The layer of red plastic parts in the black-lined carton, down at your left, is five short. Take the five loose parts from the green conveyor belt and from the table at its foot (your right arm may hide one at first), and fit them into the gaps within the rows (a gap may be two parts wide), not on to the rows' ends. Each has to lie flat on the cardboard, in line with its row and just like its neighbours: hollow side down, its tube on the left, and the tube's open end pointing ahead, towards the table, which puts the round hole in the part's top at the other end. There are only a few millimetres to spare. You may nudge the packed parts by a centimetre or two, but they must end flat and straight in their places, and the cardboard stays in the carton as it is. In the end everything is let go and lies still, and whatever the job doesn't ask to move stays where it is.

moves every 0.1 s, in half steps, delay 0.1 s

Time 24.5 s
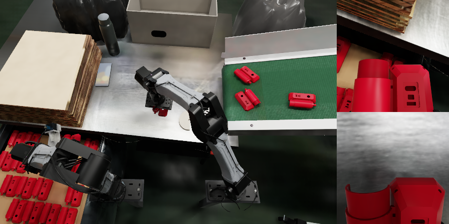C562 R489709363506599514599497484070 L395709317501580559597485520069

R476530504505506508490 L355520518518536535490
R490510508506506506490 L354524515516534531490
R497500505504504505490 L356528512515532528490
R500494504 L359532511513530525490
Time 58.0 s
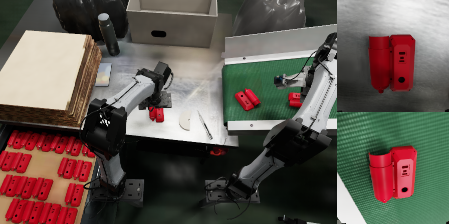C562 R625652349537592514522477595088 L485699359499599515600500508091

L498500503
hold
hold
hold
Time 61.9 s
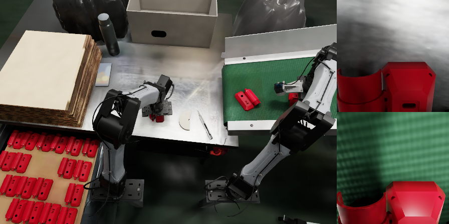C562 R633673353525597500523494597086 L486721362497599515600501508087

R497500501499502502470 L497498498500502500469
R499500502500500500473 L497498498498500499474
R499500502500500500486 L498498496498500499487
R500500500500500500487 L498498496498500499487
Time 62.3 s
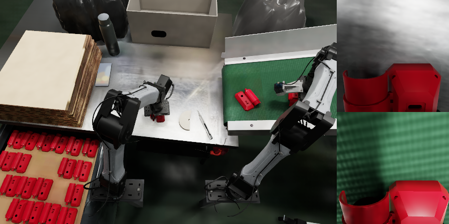C562 R633673353525597500523494597070 L486721362497599516600501508069

R500498500500502500487 L498498496498500499487
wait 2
R497486501501500498490 L498484499
R494472501503500495490 L498470499
R478442501509502494490 L491436499
R464410501514504490490 L484404499503500499490
R422410501517514492490 L444396503512502500490
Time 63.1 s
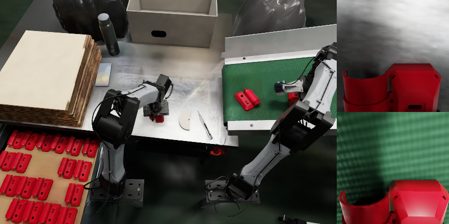C562 R632672353525597500523494597070 L484720361496599513600503508069

R380422500518524494490 L410402508519504500490
R349444493514532500490 L375430505522506502490
R343456487515540502490 L359460499520508505490
R352466484515546502490 L363474500522514507490
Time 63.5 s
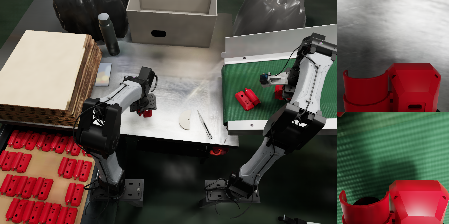C562 R610667358523597503531490595070 L464709361495598519599503511069

R358472482514550504490 L369468513529516506490
R360474486514552504490 L377458508532518506490
R360474486517552503490 L380452500534520507490
R360478483516554505490 L391450475529522506490
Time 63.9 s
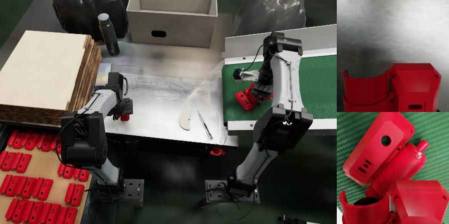C562 R586669359519598500548490587070 L440707357492596526599505511069

R360480483516554505490 L399450454525522509490
R363486485516554508490 L421450430519522512490
R365496489514554508490 L436450413514522511490
R366512492511554509490 L444458401508522510490
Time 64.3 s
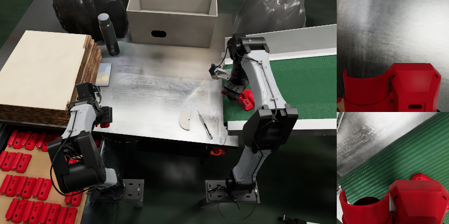C562 R564671359518598501562488578070 L424703346489594533599508509069

R367524498510554511490 L443468391502520508490
R369534503510554511490 L432484397497520505490
R370536509511554512490 L425498404493522503490
R370542511511554512490 L412512426494526499490
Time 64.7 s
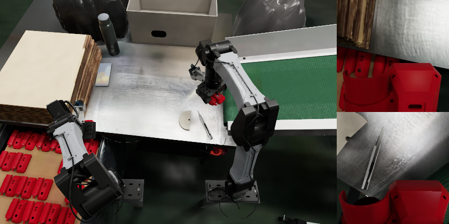C562 R539680358514599498579491561070 L407700325485594531599513510069

R370546516513552513490 L403520444493528496490
R367544521516552512490 L390524469496530495490
R365540527518550513490 L376516484500530500490
R363538530517550515490 L369516491503526502490
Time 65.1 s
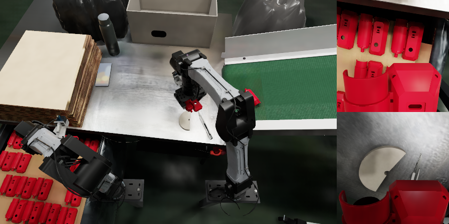C562 R521691358511599494589493545070 L393707313493597523600506505069

R364538529517550515490 L364520491503524502490
R365540527514548516490 L362522487502522501490
R365540524512548515490 L361524484500520500490
R383542521512542515490 L365526482499518497490
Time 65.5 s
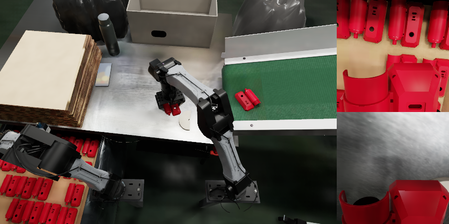C562 R498706361505600494597496524070 L367715308497598520600504497069

R404542518511536512490 L373528477496516495490
R442530513511526509490 L392528477494514491490
R464516520511518509490 L407524475494512491490
R478492520512510507490 L440516484495510490490
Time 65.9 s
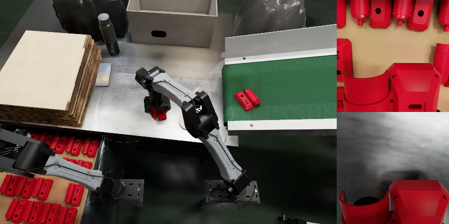C562 R487717361502600494599499510070 L345721303498598517600503492069

R486482515510506506490 L462508488496508491490
R491480511510502504490 L490500496498506492490
R493482507508502503490 L505496503500504493490
R496480507508502503490 L510494504500504493490
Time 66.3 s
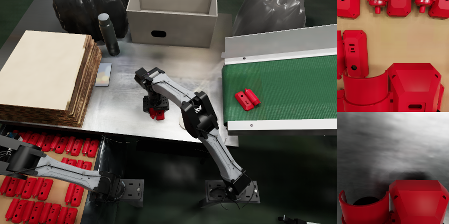C562 R486718362500600495600500508070 L339723301501599515599501489069

R496478507508502503490 L506494506501502494490
R496478507508500503490 L503492507
R496474507508500503490 L502494508
R496474507506500501490 L503496507
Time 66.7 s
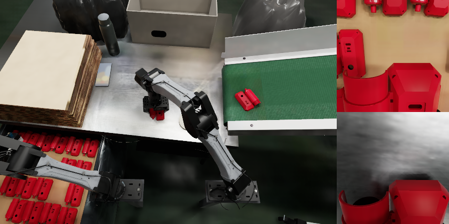C562 R486718362500600496600500508070 L339723301502599514599500489069

R497476505506500501490 L503498507
R498476503 L503500507
R496478502 L502500508
R497484501 L500498507
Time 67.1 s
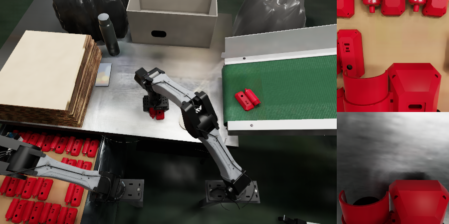C562 R485716363499600498600501507070 L340723301503599515599498489069

R500496500 L499498506
R501506498 L498498503
R503508499
R503506499
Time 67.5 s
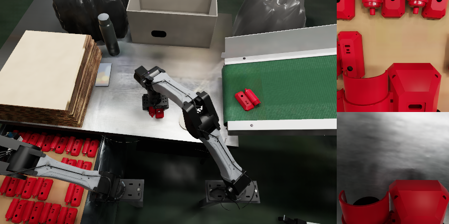C562 R485714363499600500600501508070 L340723301503599516599498489069

R503506499
R501506498
R501506498
R501506498
R501506498
R501506498
R501506498
R500506500
R500506500
R500506500
R500506500 L498514503
R500506500 L496526507
R500506500 L493554512
R500506500 L489574517
R500504500 L491568518
